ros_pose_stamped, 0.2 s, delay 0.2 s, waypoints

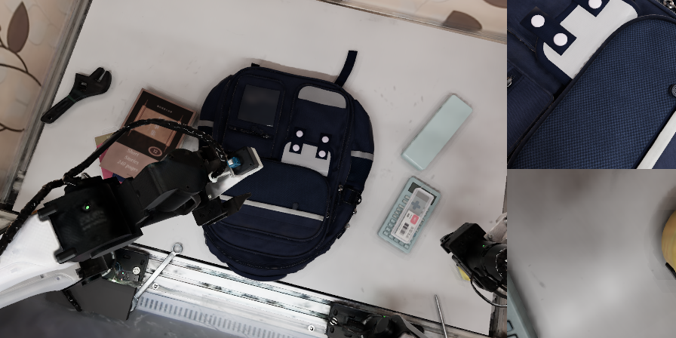R 201 -403 91, 8 -10 -99, -59 -80 4, 52. L 221 49 197, 43 -55 -72, -78 -62 0, 65. Camera 154 1 749, 16 4 -99, 24 -97 0
right_pose: {position: {x: 0.2012, y: -0.4030, z: 0.0905}, orientation: {x: 0.948, y: -0.311, z: 0.053, w: 0.037}}
right_gripper: {position: 0.0518}
left_pose: {position: {x: 0.2210, y: 0.0486, z: 0.1975}, orientation: {x: 0.835, y: -0.403, z: 0.338, w: 0.164}}
left_gripper: {position: 0.0646}

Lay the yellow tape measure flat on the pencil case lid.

right_pose: {position: {x: 0.1739, y: -0.4240, z: 0.1102}, orientation: {x: 0.920, y: -0.364, z: 0.135, w: 0.063}}
right_gripper: {position: 0.0524}
left_pose: {position: {x: 0.2205, y: 0.0487, z: 0.1980}, orientation: {x: 0.831, y: -0.407, z: 0.339, w: 0.167}}
left_gripper: {position: 0.0653}
